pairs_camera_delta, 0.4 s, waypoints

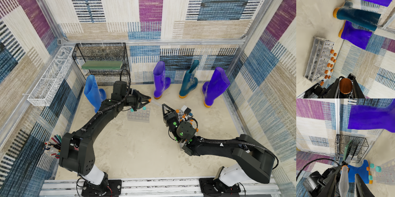R 87 49 780, -39 -77 50, 11 50 86, 31. L 0 6 809, 85 -5 53, 24 -85 -47, 20. Camera 889, -1 -62 -78

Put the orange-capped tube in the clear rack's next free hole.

R: position x=+38 y=+34 z=-16 rotation rx=-3.8 ry=+3.6 rz=-0.6 grip=+1 | L: position x=-11 y=-7 z=+6 rotation rx=+2.8 ry=-1.1 rz=+1.7 grip=-6
